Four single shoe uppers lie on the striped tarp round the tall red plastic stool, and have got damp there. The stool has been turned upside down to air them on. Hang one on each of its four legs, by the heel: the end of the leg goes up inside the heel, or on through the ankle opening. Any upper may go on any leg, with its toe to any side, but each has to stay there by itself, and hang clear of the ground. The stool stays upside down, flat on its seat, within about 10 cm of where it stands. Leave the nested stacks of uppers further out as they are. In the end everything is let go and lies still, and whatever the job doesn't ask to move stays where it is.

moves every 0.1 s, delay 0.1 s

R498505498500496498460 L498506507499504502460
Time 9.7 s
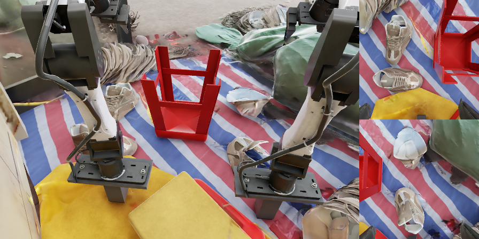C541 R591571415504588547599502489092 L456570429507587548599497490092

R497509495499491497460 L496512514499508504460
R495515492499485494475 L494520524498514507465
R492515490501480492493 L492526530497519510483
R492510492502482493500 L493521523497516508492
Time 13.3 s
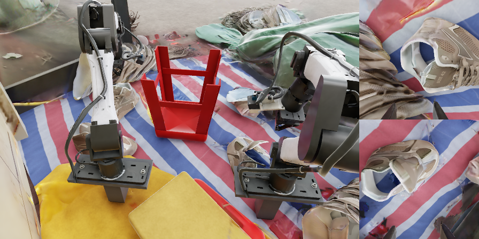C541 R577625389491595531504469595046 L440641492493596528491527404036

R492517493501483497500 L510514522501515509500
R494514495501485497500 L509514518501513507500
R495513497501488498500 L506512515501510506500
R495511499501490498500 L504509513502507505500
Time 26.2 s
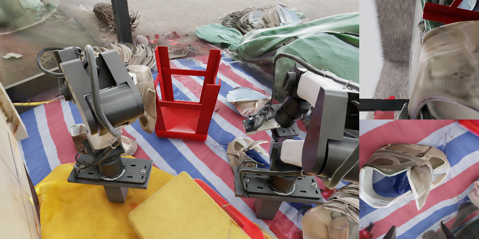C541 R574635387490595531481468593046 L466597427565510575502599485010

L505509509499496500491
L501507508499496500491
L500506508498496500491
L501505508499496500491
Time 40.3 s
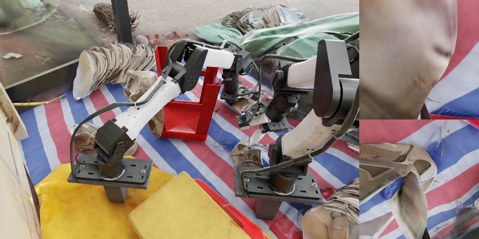C541 R574642398492596526481473594004 L562662465519595525464530412009

R500481519508499500497 L509479503504503497492
R500483518507499500497 L507490501503502498492
R500483517507499500497 L505497500
R500483517508499500497 L504501499
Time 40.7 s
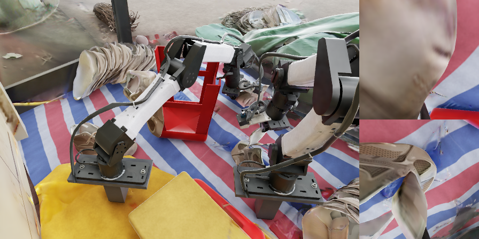C541 R574641399492596526481473594004 L564656466522594527464534413009

R500483517508499500497 L501502499
R500486515507499500497
R499490510505499500497 L499502501
R499495506503499501497 L499502500
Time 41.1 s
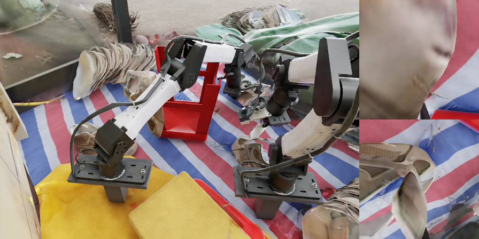C541 R575638402493595530480469593004 L565656465523593528463534414009

R499497503
R498498502
R498499502
hold
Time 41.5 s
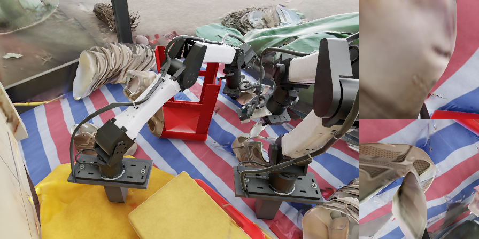C541 R574638403493595532479467592004 L565657465522594527463534414009

hold
hold
hold
hold
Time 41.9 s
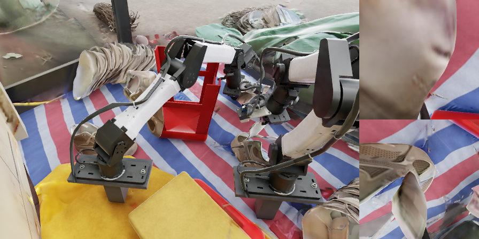C541 R574637403492594532479467592004 L565657465522594527463534414009

hold
L500496502499496498492
L501492504499493496492
L503485506498486492492
L506478509498480489492
L510469510499476486492
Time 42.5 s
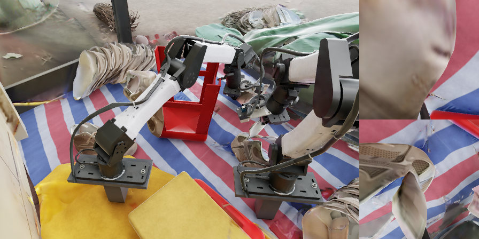C541 R574637403492594532479467592004 L565656466523593528471534410009

L513463512501474484492
L516457514502473483492
L517455513503473483492
L518455511503473482492
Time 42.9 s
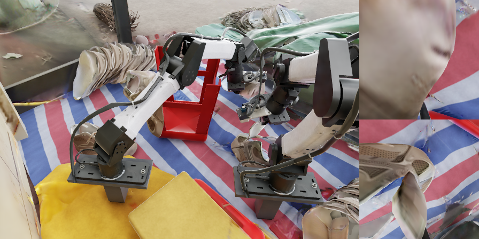C541 R574637403492594532479467592004 L568648469527590534498536407009

L517454510504473482492
R502497502499505501498 L515452512504473482492
R504494505498509503498 L513450514505473482492
R506490510497516506498 L509449517505473481492
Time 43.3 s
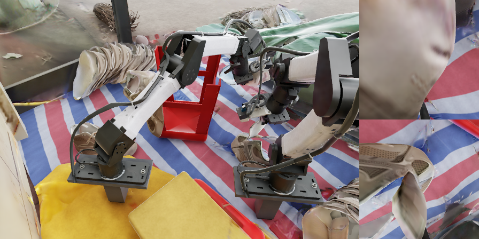C541 R574636405492594532482467592004 L572638471530584544525537411009

R508489511496521508498 L505449517505473481492
R508487512495524510498 L501450519506473481492
R508487512495526511498 L498450520506473481492
R507487513495527512498 L493451521506474481492
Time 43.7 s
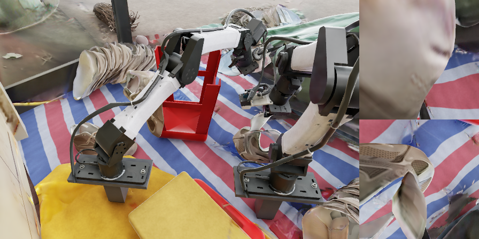C541 R578632410491595530504470595004 L573627475530578555552535422009

R507487513495527512498 L489452523506474480492
R507487513495527513498 L483455524506474480492
R506487513495527513498 L478461524505474481492
R506487514494528513498 L471471525503474483492
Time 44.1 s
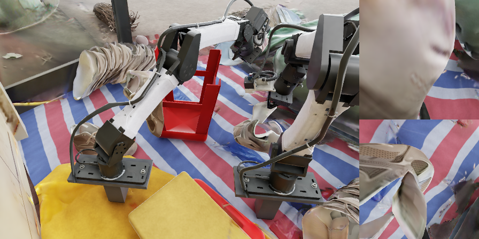C541 R581627415489595529532476592004 L573613480532568566573527437009

R506486514494528513498 L466478528502473484492
R506486514494528512498 L462483528502473484492
R506486514495528512498 L461483527503473483492
R505487514495528513498 L460483524503473483492
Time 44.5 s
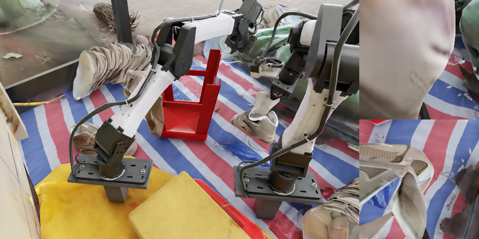C541 R584622421487595528557484581003 L565608487526561575589515457009

R505487514494528513498 L460482523504473483492
R504487514494528513498 L458484522504473483492
R503487515494528513498 L457488522504473483492
R503487515494528513498 L455491520504474483492
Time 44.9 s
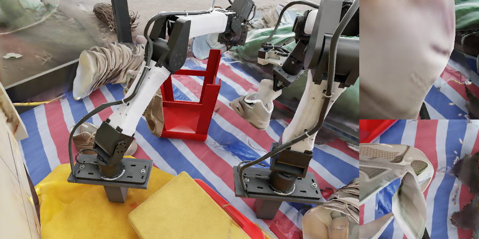C541 R587617426484595528577495563003 L556603492518554582598500479009

R502487515494528513498 L454493519505474483492
R501488516494528513498 L453495516504474483492
R500487516494528514498 L453496514505474483492
R499488516494528514498 L453498512505473483492
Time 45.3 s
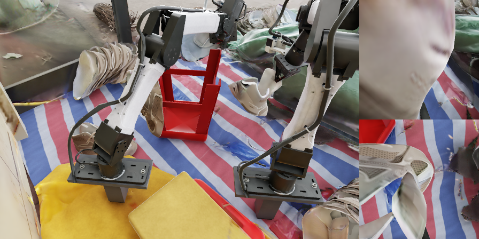C541 R588612432481594528591506541003 L545602497507549587599483501009

R498488516494528514498 L453500511505473483492
R496488516493528514498 L454503509505473483492
R494489516493527513498 L454506507506474483492
R493492513494523512498 L455508505506474483492
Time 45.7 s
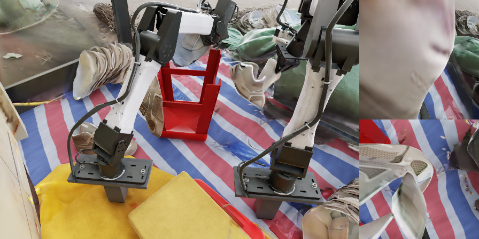C541 R589608438478593529597518515003 L535603499495545589592467522009

R493495509495518510498 L458509503506475485492
R492497504496513508498 L465506503505480488492
R492499501497507505498 L470505502505482490492
R492500500497504504498 L473503502505484491492
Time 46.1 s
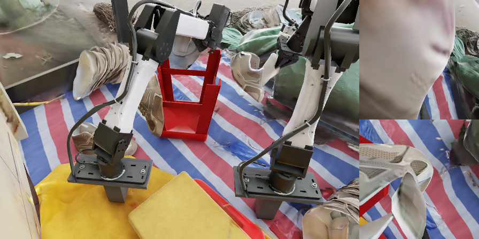C541 R589606441477593530597524499003 L527606499484543589581454536009

R493501499498502503498 L474503502504485492492
R493501499498501503498 L476503502503487494492
R493502499 L477503502503488495492
R493502499 L478504502503489496492
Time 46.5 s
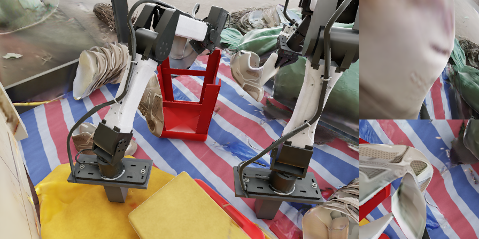C541 R589606441477593530597525497003 L523608499479542588574447542009

R495501499 L479504501503489496492
R497501499 L479504501503489496492
R499500500 L481502502502491497492
L483500502502493499492
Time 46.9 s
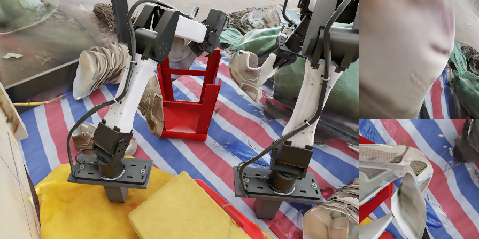C541 R588607440475592529596527497003 L521609498476541588568443546009

L485499503502494500492
L486499503501494501492
L487499502501495501492
L487499503501495501492
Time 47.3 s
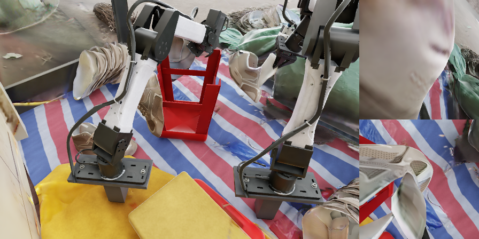C541 R588607440475592529596527497003 L520609498474541588567442546009

L489500502500496501492
L493500501
L498501500
hold
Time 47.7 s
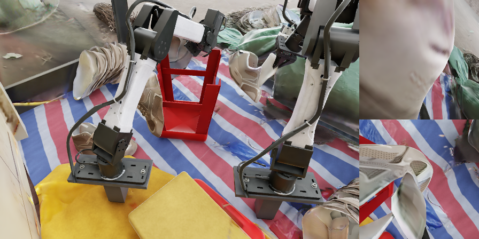C541 R587607440475592529596527497003 L517609499471540587566442549009

hold
hold
L502500501
L502499501
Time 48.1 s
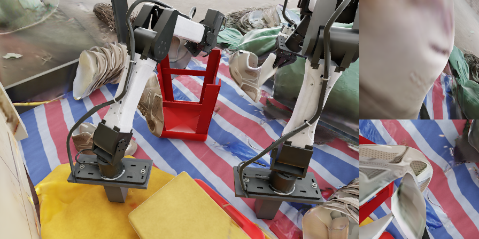C541 R587607440475592529596527497003 L517609499471540587566443549009

L502499501
L502499501
L502499501
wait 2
L501502500
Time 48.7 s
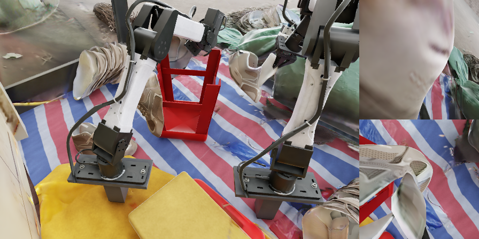C541 R587607440475592529596527497003 L517608499471540587565442549009

L501502500
L501503500
L501502500
L501502500
L501502500
L501502500
L493510495
L486518491
L478526485499501501492
L475522484
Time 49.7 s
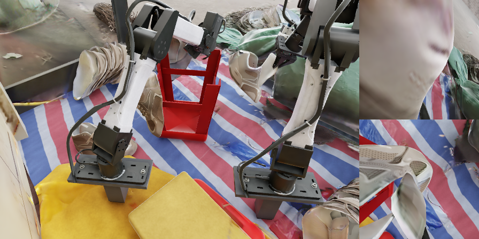C541 R587607440475592529596527497003 L515614497471540587565441548009

L478510489
L482503490
L485502491
L485504490
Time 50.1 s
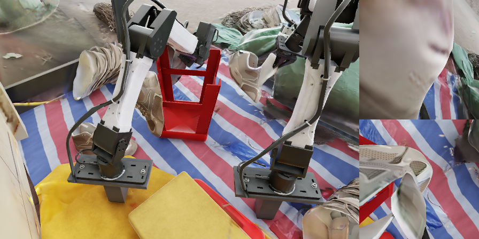C541 R587607440475592529596527497003 L510618494471540587565441548009

L487504492
L488503493
L489503493
L489504492
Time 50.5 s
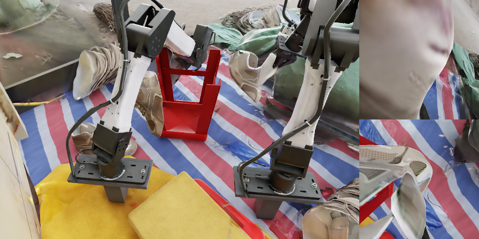C541 R587607440475592529596527497003 L508620493471540587565441548009

L488506492
L488507492
L489507493
L491506494
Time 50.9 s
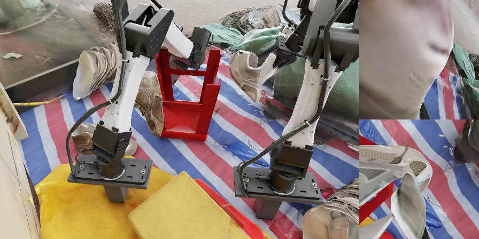C541 R587607440475592529596527497003 L506621492471539588565441548009

L493505495
L493504495
L494504495
L494504495
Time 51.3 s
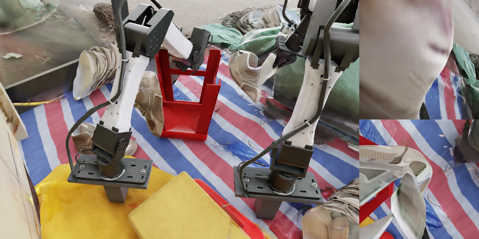C541 R587607440475592529596527497003 L506621491471539587566442548009

L495503497
L496502498
L497502499
L498502500
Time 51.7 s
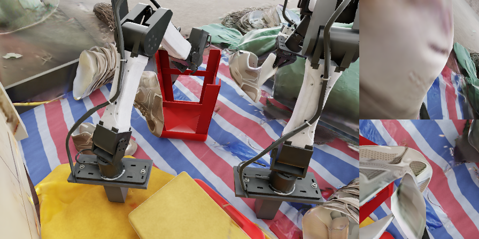C541 R587607440475592529596527497003 L505621491472540587566442548009

L499502500
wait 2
L499501500501499499525
L499501500501499499525
L500501500500499500517
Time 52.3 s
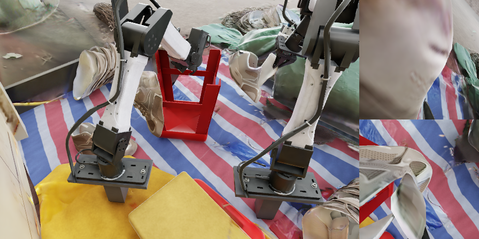C541 R587607440475592529596527497003 L504622490471540587566442548032

L502499500
L503499500
L503499500
L503499500
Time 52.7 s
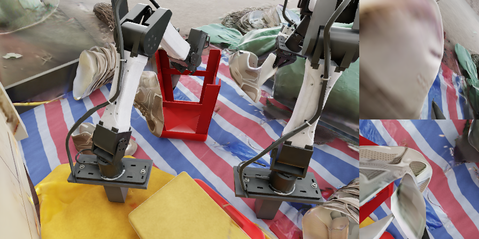C541 R587607440475592529596527497003 L503622490471540587565442548033

L503499500
R498498504500503500498 L503498500
R496497508499507502498 L502498501
R493495512498513503498 L504496494
R492495515497518504498 L507494488
R491496516496521505498 L510489477
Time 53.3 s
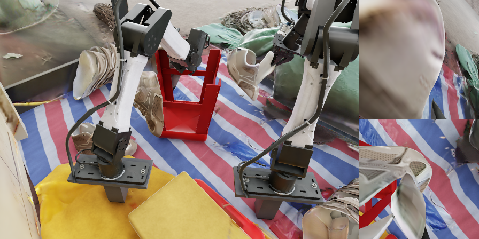C541 R585605444474592530595530489003 L503622490470540586565443549033

R491496516495523506498 L513484468
R492498515495523505498 L511481463
R493499514495523505498 L508481464501500499500
R495500511495521504498 L499485470496503501500
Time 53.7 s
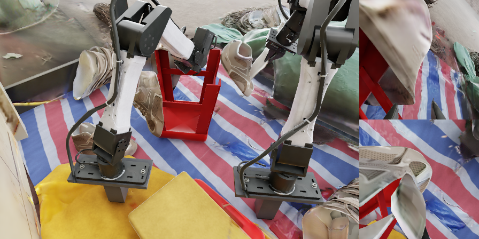C541 R580604448475592530589535469003 L508616480471540587566443548033

R498501510496518503498 L491487476491507502500
R501500507498513501498 L484489483487511503500
R503500505499508499498 L483492486483515504500
R504499504500505498498 L477496489481518505500
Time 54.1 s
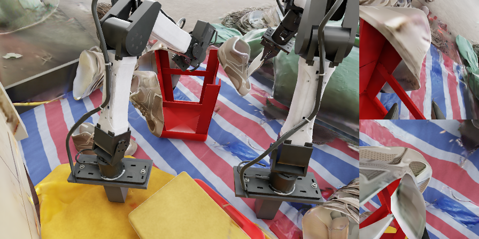C541 R579605450475592530582536456003 L504611473476549584571450550033

R504499504501503498498 L477499490480519505500
R504500503 L478501489479521505500
R504500503 L479502489480523505500
R503500501 L478500491481524504513
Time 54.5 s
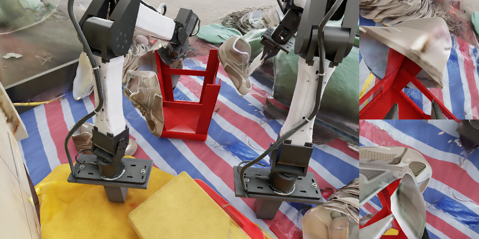C541 R579605450476592530582536455003 L493611469483566573581467549033

R502500501 L478497492483524504513
L476496494484525504506
L475497494485526503500
L472499494485526503500
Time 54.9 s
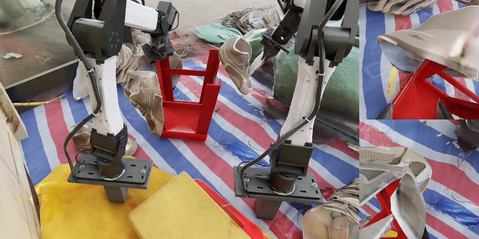C541 R580605450478592531582535454003 L481612466491580559590481540045

L471501493486527502500
L483499497492522500500
L483502497493522500500
L479506494491523501500
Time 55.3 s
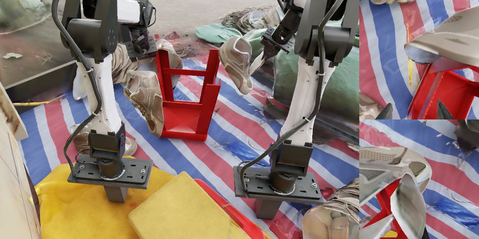C541 R580605451478592531582535454003 L471614464498588548596488526045

L479506496492520501500
L477509497492520501500
L475516495490521501500
L476518494490520500500
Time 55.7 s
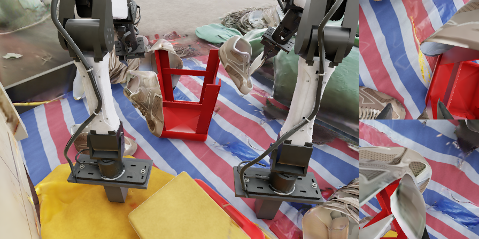C541 R580605451478592531582535454003 L460615461502592539599493513045

L474519494490521500500
L474519493491522500500
L475518494492520500500
L474520492492521499500
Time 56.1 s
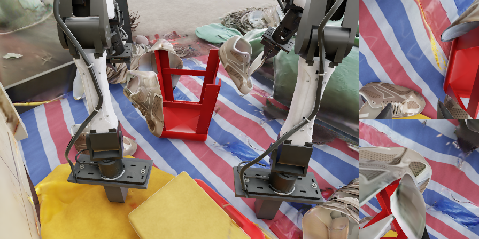C541 R580605451478592531582535454003 L449620457505596527600495499045

L472521491491521499500
L472522492492520499500
L472524491492521499500
L472524489492521498500
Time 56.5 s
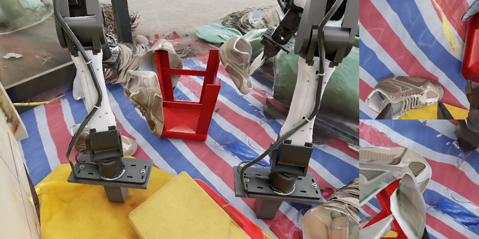C541 R580605451478592531582535454003 L439625453507599516599496484045

L472524488492520498500
L471525487493520498500
L471527486492521498500
L469527485492521498500
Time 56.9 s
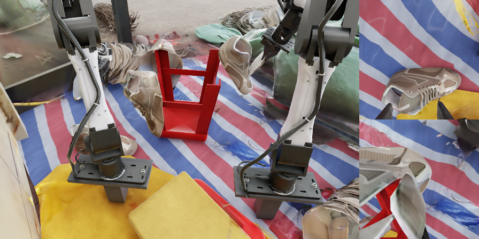C541 R580605451478592531582535454003 L428631449509599506595494469045

L468529484492520499500
L468529483492520499500
L469529483491520499500
L470529483491520498500
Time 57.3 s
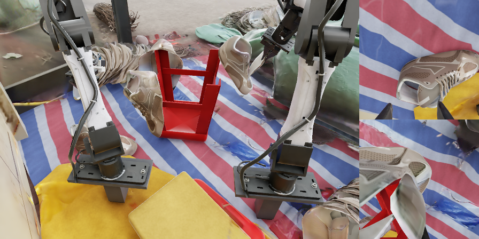C541 R580605451478592531582535454003 L417639444508600496588491454045

L473528484492518498500
L477526485493516498500
L481522487494514498500
L486518490495511498500
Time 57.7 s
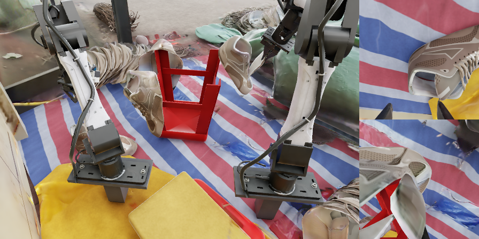C541 R580605451478592531582535454003 L409646440506599487581488443045

L491518492496508498500
L494518492497506497500
L496518493497505497500
L496518493498504496500
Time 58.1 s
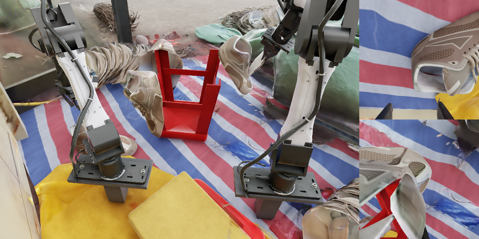C541 R580605451478592531582535454003 L406648438504599484578486438045

L497518493498504496500
L497519494498503497500
L498519493498503497500
L500518493497503496500
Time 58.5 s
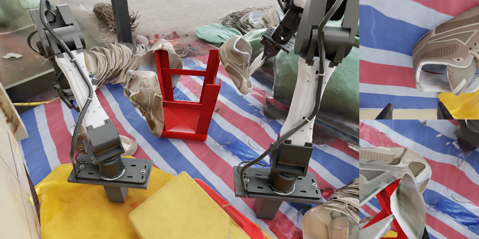C541 R580605451478592531582535454003 L404650438504598483576486436045

L502516493497502496500
L502515494498501496500
L502513495499501496500
L503512495499501496500
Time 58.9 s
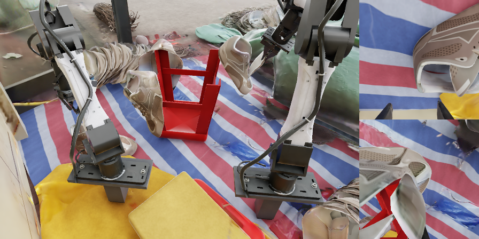C541 R580605451478592531582535454003 L404651437504598482575485436045

L503512495499501496500
L504511495498501496500
L505508496499500497500
L504505498
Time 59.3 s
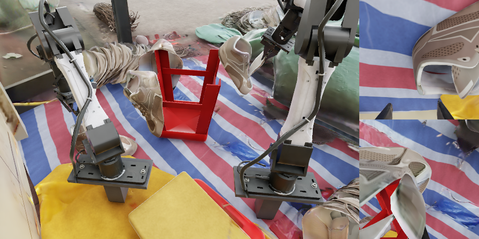C541 R580605451478592531582535454003 L404653436505598480574483435045

L503501499
hold
hold
hold
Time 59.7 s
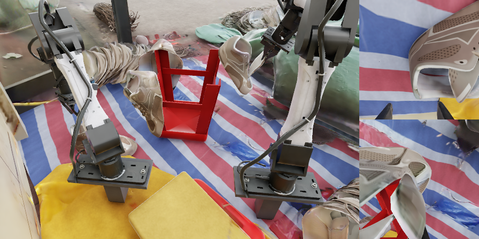C541 R580605451478592531582535454003 L405654436507598481574482435045

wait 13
R494504508 L497513498
R488509517 L494527496500501501500
R483514523 L497536492
R484518527 L502541488496502498500
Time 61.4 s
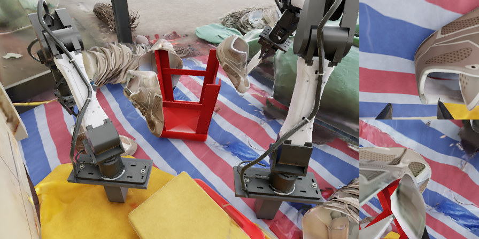C541 R576606453477592532582536456003 L402659437504599485575487436045

R488516527 L505539486495502497500
R491512527 L505533488495502498500
R493510525 L503521491496502498500
R493510525 L503514493497502499500
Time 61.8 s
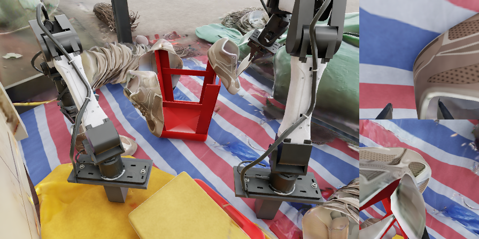C541 R570611460475592530582537456003 L403667434506598483575485435045

R497508518500502498498 L502510494497502499500
R502505513500502498498 L502509494497502499500
R503505510 L501508495497502499500
R503505509 L501508495497502499500
